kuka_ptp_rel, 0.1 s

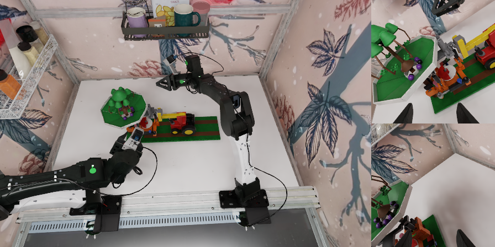R joints 22 128 105 -7 -54 6, 493 36 216, 18 94 -28, 82 -30 -49, 50. L joints -73 47 30 -19 -61 -3, 204 138 214, 95 -12 -29, -25 -84 -48, 49. Camera -193 -48 893, 55 -3 -83, -4 -100 0

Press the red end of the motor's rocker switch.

END
